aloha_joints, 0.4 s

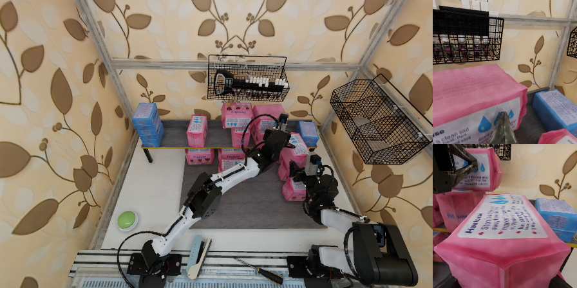R joints -2 74 18 55 -12 -1, 373 -282 190, 98 18 -3, 18 -98 0, 66. L joints -53 143 134 10 -33 0, 493 -200 289, 94 -34 0, -34 -94 0, 0. Camera -123 69 882, 64 1 -77, 1 -100 0
[-0.922, 2.504, 2.335, 0.180, -0.582, -0.001, 0.00, -0.028, 1.284, 0.309, 0.953, -0.201, -0.011, 0.71]

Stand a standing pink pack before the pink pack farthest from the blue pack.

[-0.922, 2.504, 2.335, 0.180, -0.582, -0.001, 0.00, -0.045, 1.189, 0.295, 0.888, -0.236, -0.009, 0.27]
